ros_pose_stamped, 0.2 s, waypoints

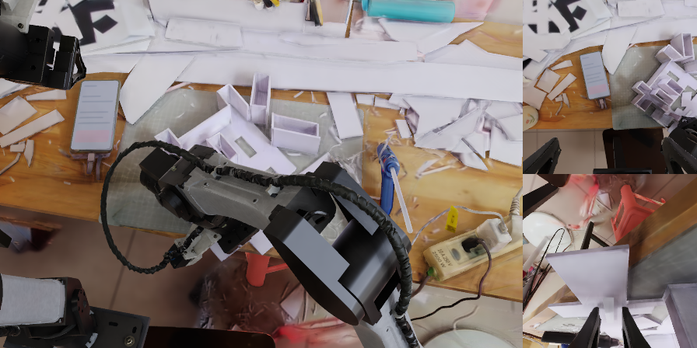R 216 28 22, 23 -25 -94, 72 69 -1, 22. L 282 293 304, 45 -2 -89, -1 -100 2, 93. Camera -83 -58 829, 44 8 -89, 18 -98 0
right_pose: {position: {x: 0.2157, y: 0.0282, z: 0.0220}, orientation: {x: 0.385, y: 0.906, z: -0.072, w: 0.159}}
right_gripper: {position: 0.0219}
left_pose: {position: {x: 0.2818, y: 0.2933, z: 0.3036}, orientation: {x: 0.972, y: -0.004, z: 0.234, w: 0.012}}
left_gripper: {position: 0.0932}

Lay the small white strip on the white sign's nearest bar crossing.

right_pose: {position: {x: 0.2146, y: 0.0250, z: 0.0299}, orientation: {x: 0.388, y: 0.904, z: -0.078, w: 0.162}}
right_gripper: {position: 0.0225}
